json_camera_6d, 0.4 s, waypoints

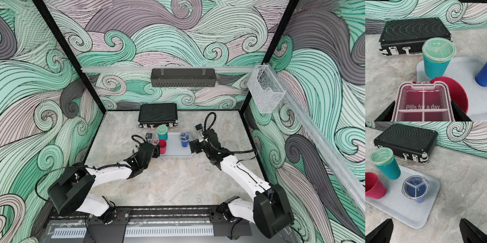R 80 105 848, -35 -19 92, 91 -32 28, 88. L -180 137 893, 8 -39 92, 100 8 -5, 68. Camera 898, 1 -64 -77
{"right": {"position": [0.080, 0.105, 0.848], "rotation": [-0.242, -0.928, -0.284, 0.906, -0.321, 0.276], "gripper": 0.088}, "left": {"position": [-0.180, 0.137, 0.893], "rotation": [0.057, -0.919, -0.391, 0.995, 0.084, -0.051], "gripper": 0.068}}

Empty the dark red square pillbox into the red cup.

{"right": {"position": [0.080, 0.105, 0.848], "rotation": [-0.243, -0.927, -0.284, 0.905, -0.322, 0.278], "gripper": 0.089}, "left": {"position": [-0.178, 0.134, 0.892], "rotation": [0.060, -0.917, -0.395, 0.995, 0.085, -0.045], "gripper": 0.057}}
